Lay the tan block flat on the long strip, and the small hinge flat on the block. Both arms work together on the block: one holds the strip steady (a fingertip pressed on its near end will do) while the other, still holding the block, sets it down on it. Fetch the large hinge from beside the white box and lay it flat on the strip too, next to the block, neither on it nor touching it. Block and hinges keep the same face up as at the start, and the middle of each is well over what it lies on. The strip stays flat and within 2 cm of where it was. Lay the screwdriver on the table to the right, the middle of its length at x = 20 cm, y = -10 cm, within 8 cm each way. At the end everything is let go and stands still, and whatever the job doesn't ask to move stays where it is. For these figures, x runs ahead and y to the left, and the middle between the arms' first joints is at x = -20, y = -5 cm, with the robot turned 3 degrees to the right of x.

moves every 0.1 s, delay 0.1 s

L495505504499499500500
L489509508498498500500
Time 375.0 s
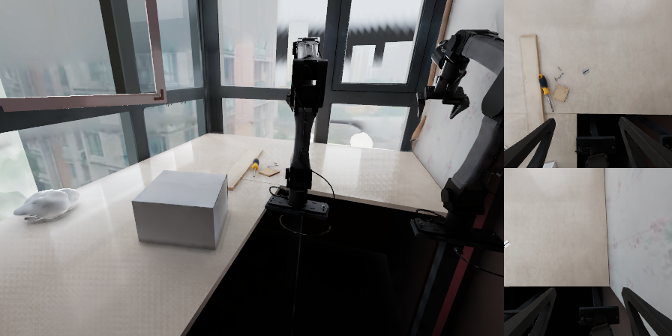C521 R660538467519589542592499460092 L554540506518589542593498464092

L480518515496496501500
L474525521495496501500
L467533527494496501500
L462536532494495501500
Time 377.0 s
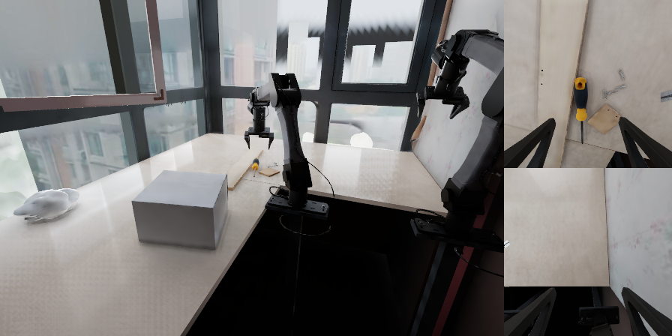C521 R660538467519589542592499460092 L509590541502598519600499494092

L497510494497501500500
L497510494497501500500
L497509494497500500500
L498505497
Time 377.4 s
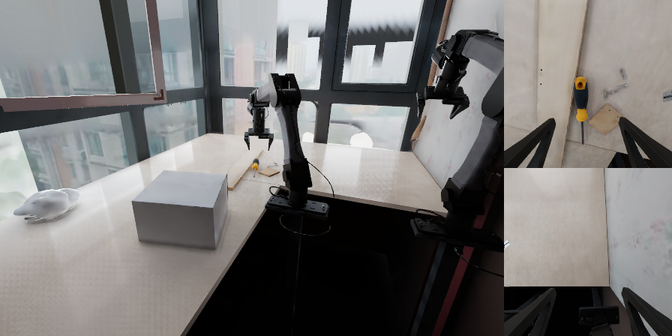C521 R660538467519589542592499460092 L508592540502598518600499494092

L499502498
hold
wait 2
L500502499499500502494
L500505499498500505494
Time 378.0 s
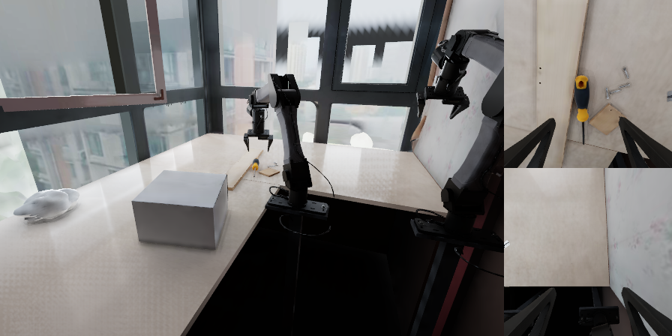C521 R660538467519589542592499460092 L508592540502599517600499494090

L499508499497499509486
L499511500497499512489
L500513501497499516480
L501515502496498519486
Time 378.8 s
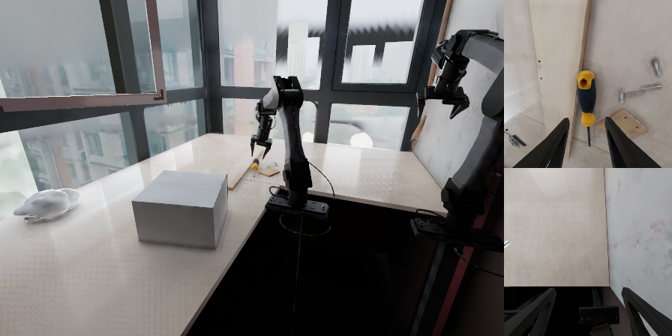C521 R660538467519589542592499460092 L506601538476597507597524492052

L493517505501496506500
L494519505502497504500
L494519506503497503500
L494518506503498502500
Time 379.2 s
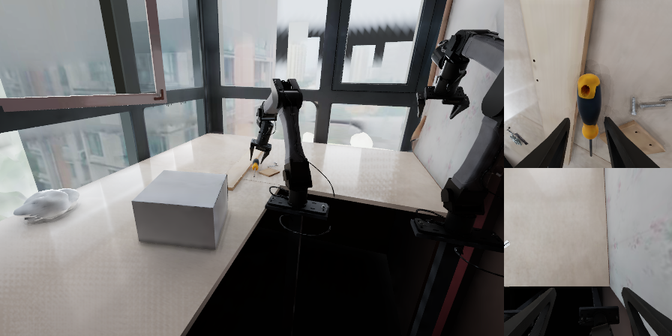C521 R660538467519589542592499460092 L505607538473596506596528492051

L495514507503498502500
L495510507502498502500
L495505505502498502500
L496501504502498502500
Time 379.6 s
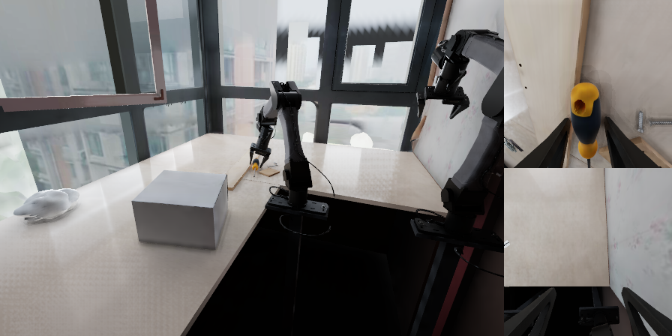C521 R660538467519589542592499460092 L504611538472596507596528493051

L496501503502498502500
L496501503502498502500
L496501503502498502500
L496501503502498502500
L496501503
L496501503502498502500
L496501503502498502500
L496501503
L496501503
L496501503
L496501503
L497501502
L498502501
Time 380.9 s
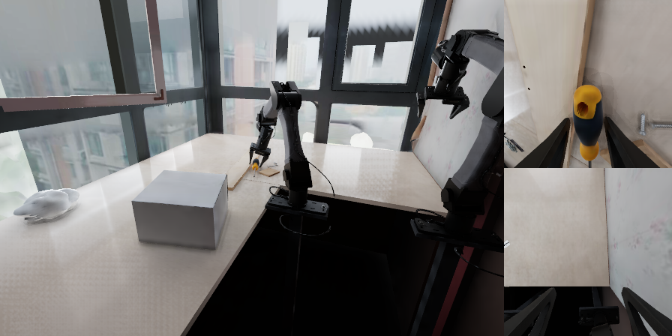C521 R660538467519589542592499460092 L504611539471595508595529493051

L498502501
L499502500
L499502500
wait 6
L500502499499500499473
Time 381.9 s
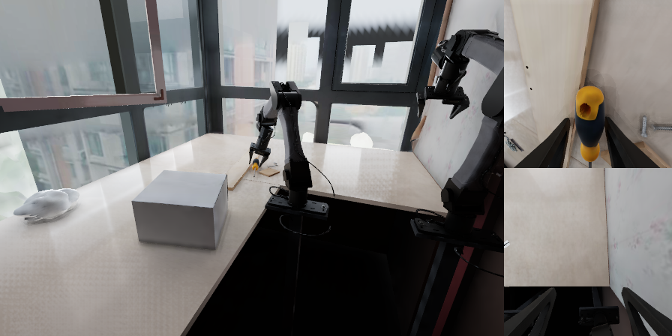C521 R660538467519589542592499460092 L503611540470595509595530494051

L500502499499500499473
L501501499499500499485
L503501499499500498489
L503501499499500498489
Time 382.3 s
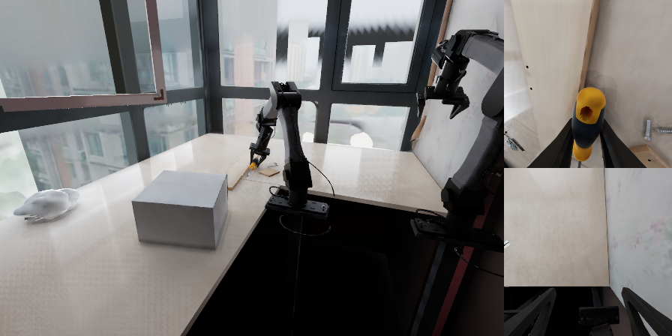C521 R660538467519589542592499460092 L503611540469595509595531495035

L503501499499500498489
L503493499499500495490
L503485499499500491490
L504471500499500485490
L506458500499501480490
L518448500500503477490
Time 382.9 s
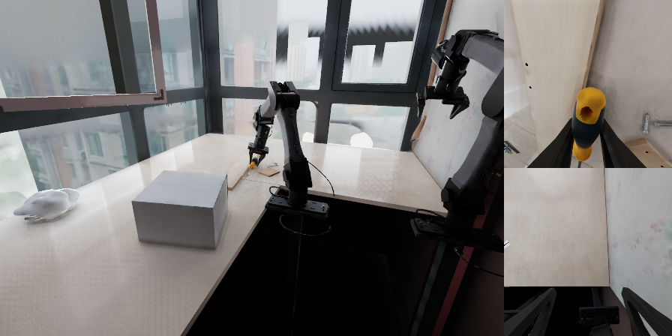C521 R660538467519589542592499460092 L501607540479597507598521498035

L532446497499505474490
L559459489498508479490
L579470484498510485490
L592479480499511491490
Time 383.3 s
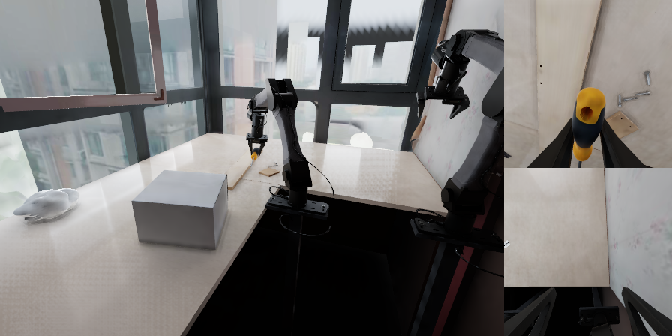C521 R660538467519589542592499460092 L509599540497600506600504497035

L600475483503510494490
L596471487507508495490
L588472491509505496490
L584476493509503496490
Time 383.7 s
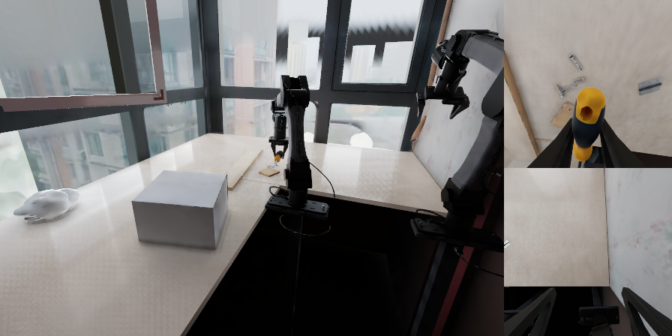C521 R660538467519589542592499460092 L539599533501600502599499484035

L584479494509503496490
L585480493509503495490
L585479492509503495490
L585478492509503495490
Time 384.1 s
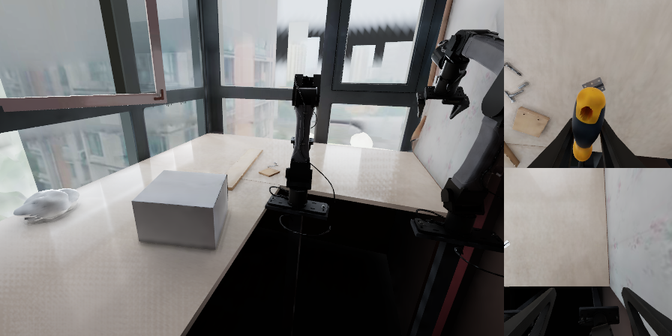C521 R660538467519589542592499460092 L565600530502600504597499478035

L585479493508503495490
L586479496508503495490
L586482498507503495490
L585487494505503496490
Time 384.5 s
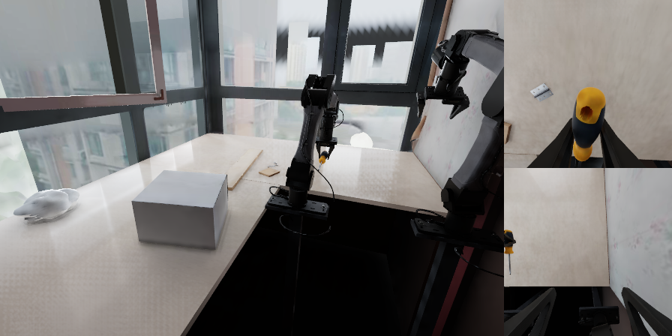C521 R660538467519589542592499460092 L592598527506599509596497471035

L584489490504503497490
L582488488504503497490
L580486487504503498490
L572488488503503499490
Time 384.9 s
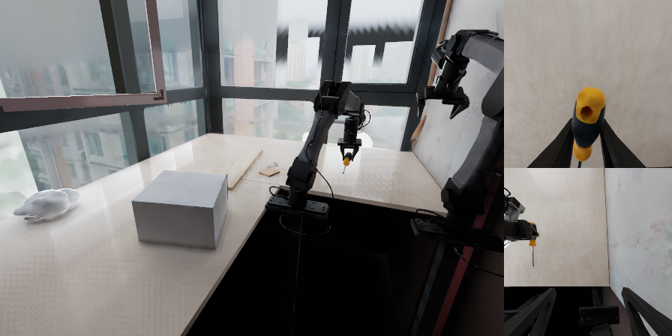C521 R660538467519589542592499460092 L620599524510599510594494466035

L566491488503504500490
L544504489500502504490
L525515489496501509490
L507519490495500510490
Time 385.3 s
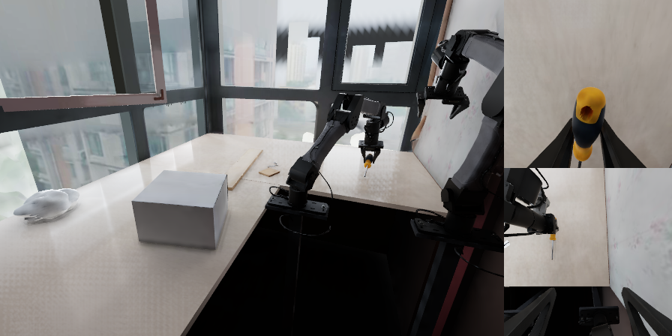C521 R660538467519589542592499460092 L640604522512599510593493463035

L497517491496500510490
L491508489497501508490
L496497494501501504490
L498494496502501503490
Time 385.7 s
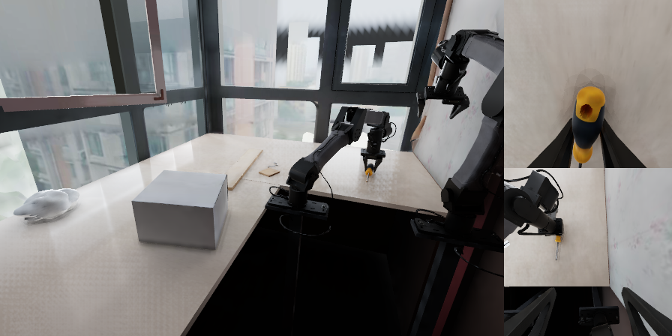C521 R660538467519589542592499460092 L640611521505600505593497464035

L498494496502501503490
L498494496502502503490
L498494496502502503490
L498494496502502503490
L498494496502502502490
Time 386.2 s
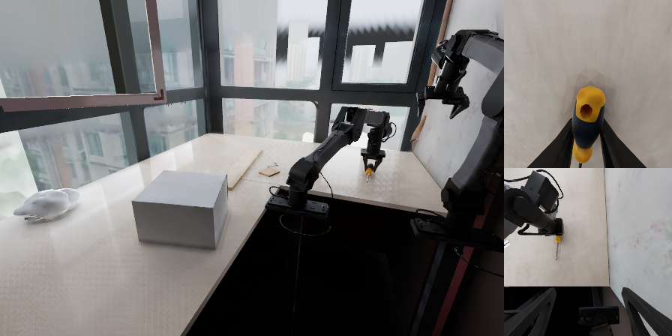C521 R660538467519589542592499460092 L640611521504600505593498464035

L498494497
L498494497
L499494497
L499495497
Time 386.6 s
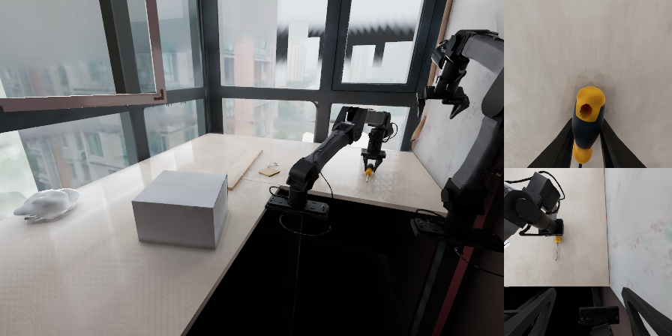C521 R660538467519589542592499460092 L639611521503600507593500464035

L499495498
L500495499
L501495499
L502495500
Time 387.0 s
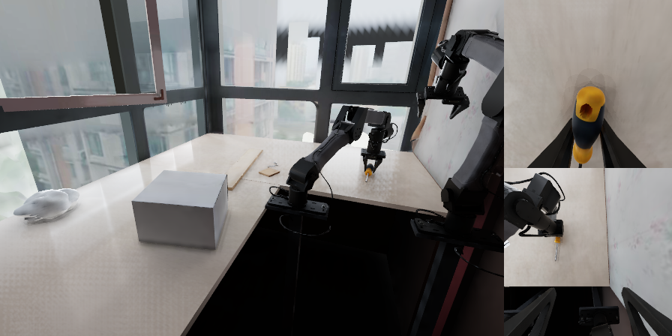C521 R660538467519589542592499460092 L639611520501600507593501464035

L503495501
L503495501
L503495501
L503495501
L503499501
L503502501
L503502501500500499522
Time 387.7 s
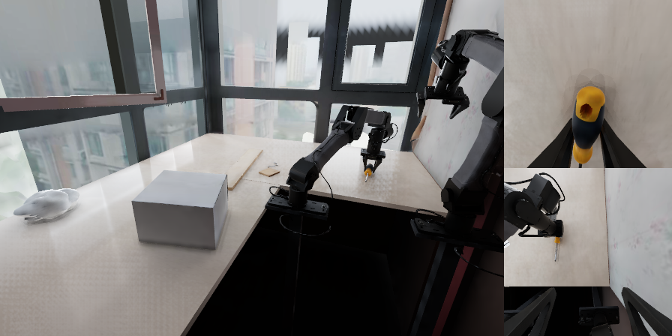C521 R660538467519589542592499460092 L638611520501600506593501463035

L503501501500500498522
L503500501500500498516
L503499501
L503491502501500497500
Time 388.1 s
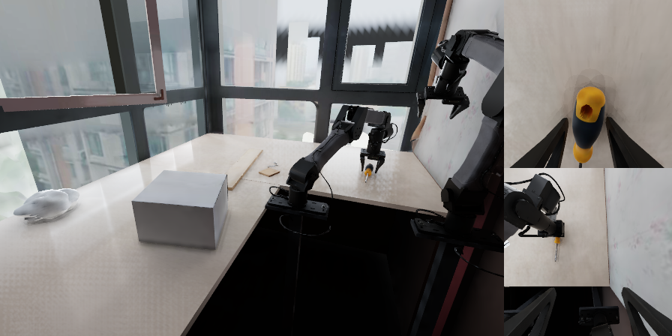C521 R660538467519589542592499460092 L638611520501600506593501463055

L503483502502500496500
L503468502504499494500
L501456502505499493500
R493504502501497500500 L483455501505501493500
R487507503503494500500 L465460501504503494500
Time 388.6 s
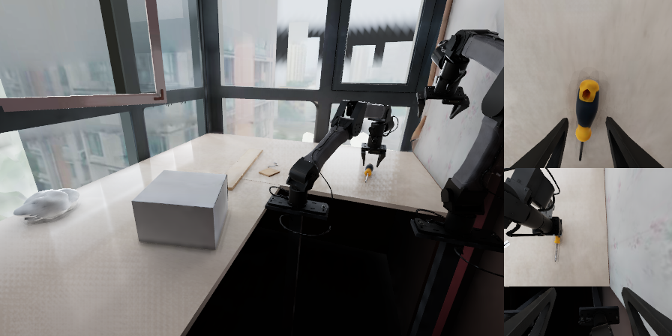C521 R660538467519589542592499460092 L638600520506599511593498462055

R475514506505489500500 L444477502503506496508
R466514507509485500500 L435488513504507494508
R455515511514480500500 L430498518504508494509
R448517516517476501500 L431503517504510495505
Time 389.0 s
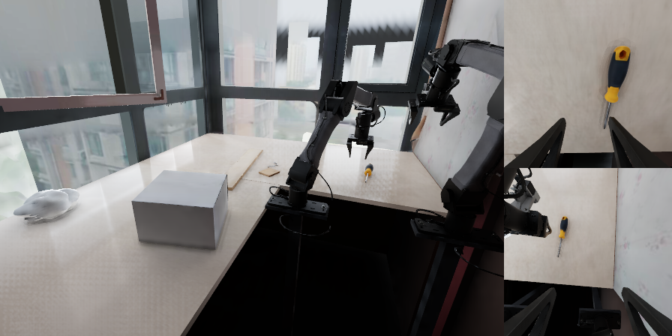C521 R650546467513588545596500473092 L612592517504600508591500458065

R439521521519472501500 L434503515505512494507
R433523525521469502500 L435502513505513495500
R428523527522467503500 L433500512505513495506
R425520527524466503500 L432500513505513495500
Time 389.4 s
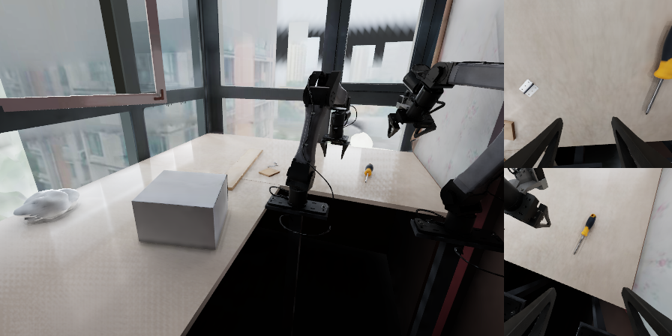C521 R631559469497583556600501504092 L587592518505600508588499452073

R423517527525468505500 L429502511504514496507
R421515526525469507500 L428503509503515497505
R420513524524472509500 L428503508503515497507
R418515523522474511500 L427504507503516497505
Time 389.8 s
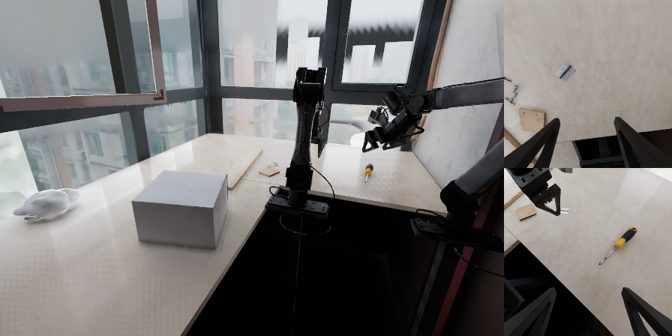C521 R609572473476574563593501536092 L560591519507599508584499445081

R420514519520477511500 L428504505503516498507
R423511516519479512500 L430504504503516498500
R432503515518482512500 L439506503502516498506
R440500513516484512500 L447508502501516498500
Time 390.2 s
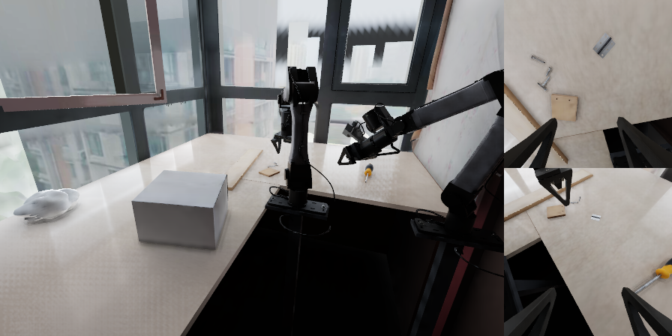C521 R587584475458566562583501555092 L534591521507599510579500438089

R452495511514487511500 L461514503501514497500
R460494508512488509500 L470520504500511497500
R471492505510491507500 L484524506500508496500
R478492503508493506500 L494526508500505496500
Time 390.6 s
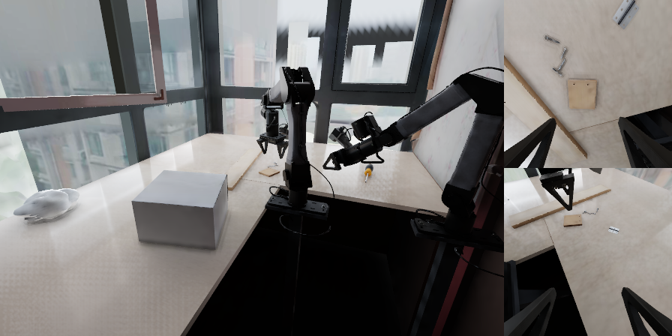C521 R576586477448558563577501563092 L522592519508599509572501431091

R485492501506495505500 L500522509501503496500
R489493500505496504500 L501519507500501496500
R492495499504496503500 L501518506499500496500
R493497498503496502500 L501517505499500496500
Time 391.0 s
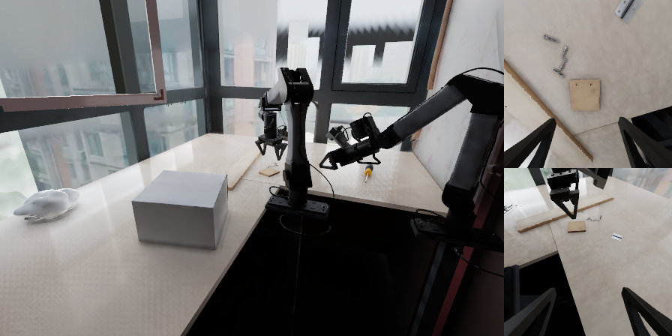C521 R574585478445554564576501564092 L522594520508599510570502429091

R494498498502496501500 L501517505499499496500
R494498498502497501500 L501516505499499496500
R495499499502497501500 L501514504499499497500
R496500499 L501509502
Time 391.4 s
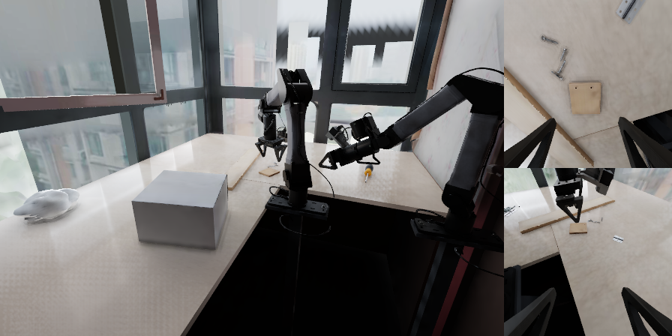C521 R573584478443552564575501566092 L522597521510599509570499429091

L501503501
hold
hold
hold
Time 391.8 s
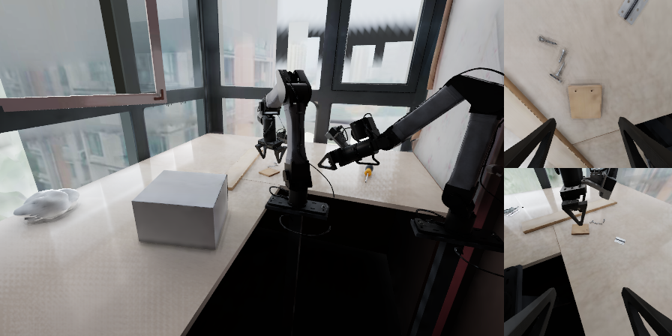C521 R572584478442552563574501567092 L523598522511599509570499429091

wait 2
L498506498
L496512497
L494521497500499500500
L493526499501499501500
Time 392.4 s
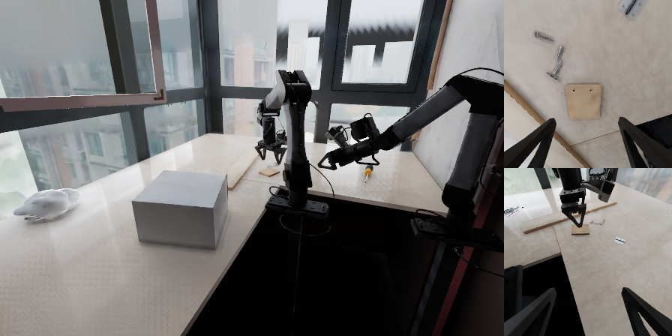C521 R572584478442552563574501567092 L522601520511599508571498430091

L495528502
L496527504
L497521507
L497517507
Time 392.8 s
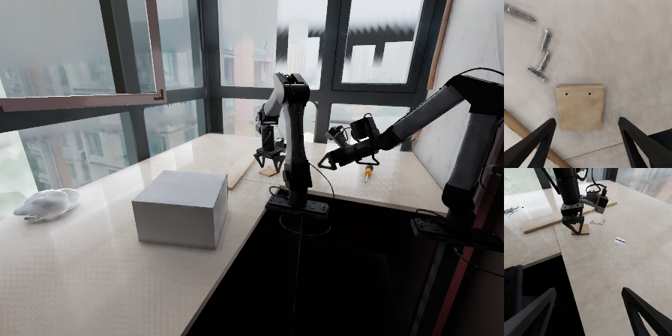C521 R572584478442552563574501567092 L521610519512599507572497430091

L497513507
L498512505
L498508504
L498505503
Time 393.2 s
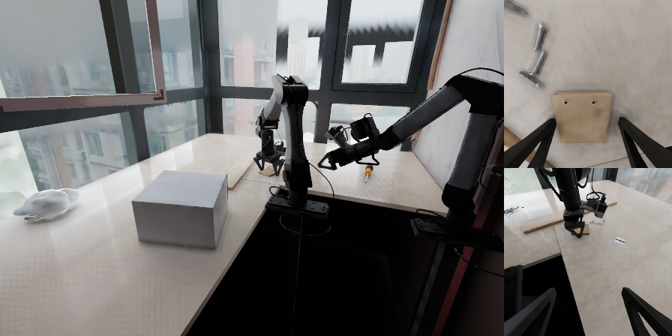C521 R572584478442552563574501567092 L521613520511599509572498430091

L499505501
L499505501
L499505501
L499505501
L499505501
L499505501
L499504500
L499504500
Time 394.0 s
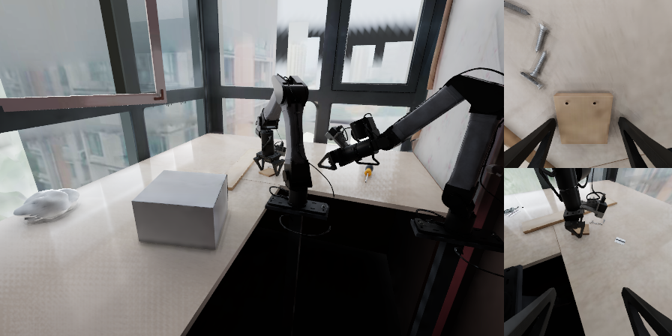C521 R572584478442552563574501567092 L521613520511599509572499430091

L499504500
L499504500
L499504500
L499504500499500500465
L499504500499500500465
L499504499499500501480
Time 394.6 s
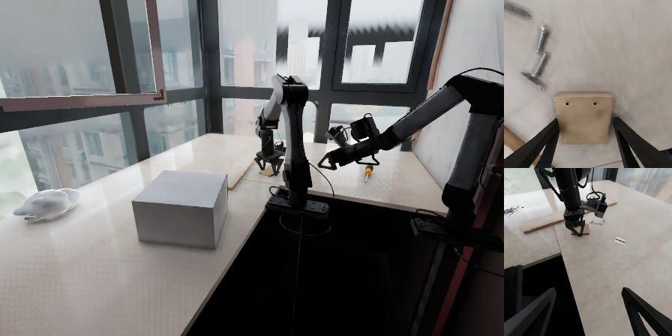C521 R572584478442552563574501567092 L521613520511599510572499430068

L499504498499500501489
L499504498499500501489
L499504498498500501489
L499497498
L499489498
R493500502501499500500 L499476499
R486501505502497500500 L497463501
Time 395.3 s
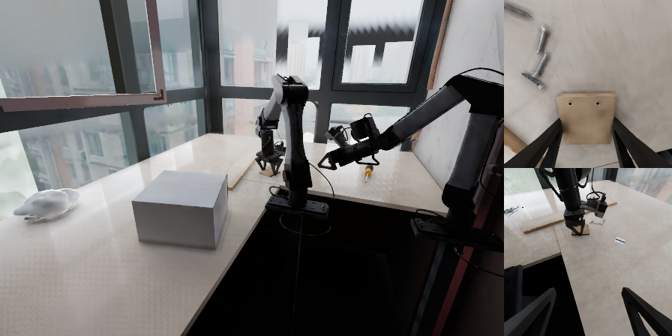C521 R572585478442552563574501567092 L521613520512599509572498430068

R472501510505495501500 L487450507500496501490
R460493516509493503500 L477442513501491501490
R445484524514490506500 L458451520500482501490
R436479528517488507500 L446464523499475501490
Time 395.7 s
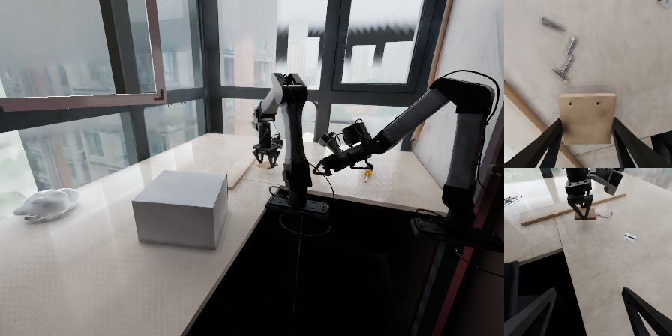C521 R564592479441554559570499572092 L514601526510599513576501435068

R426479531520485508500 L442481523496470499490
R419481531521483508500 L444489520495469499490
R415482530521482508500 L454491517496471499490
R415482529521482508500 L461490515497473500490
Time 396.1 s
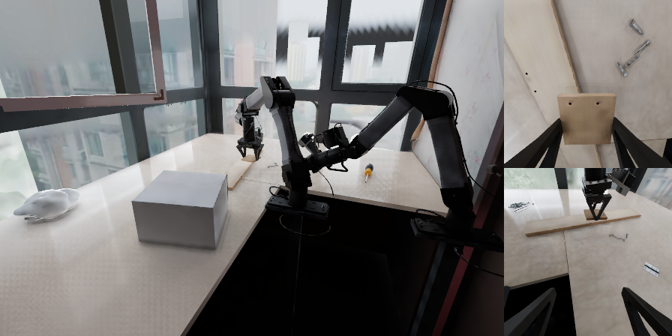C521 R541593489431544557559490580092 L495601536508599515591499458068

R419483531517486507500 L474497509497480501490
R423486533512491506500 L482504505497487501490
R432492532508495504500 L491505499497492501490
R441502528503497501500 L493501501499495502490
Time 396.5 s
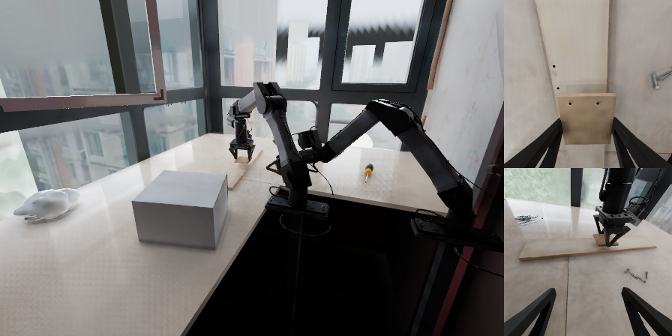C521 R516590500422530555552483584092 L489606538508599512596496471068

R453512523 L493493502501496503490
R460519520499499496500 L494490502501496504490
R469522516498500496500 L494490501501496503490
R474521514498500496500 L495490500500496503490
